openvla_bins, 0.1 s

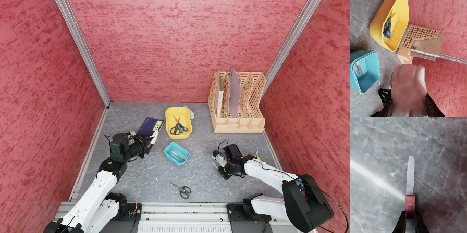R 265 311 880, -16 46 87, 81 -45 39, 10. L -111 114 772, 66 -31 68, 10 -87 -49, 37. Camera 885, 2 -64 -77

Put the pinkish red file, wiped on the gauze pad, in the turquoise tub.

128 123 121 127 127 128 0 128 128 128 128 128 128 0
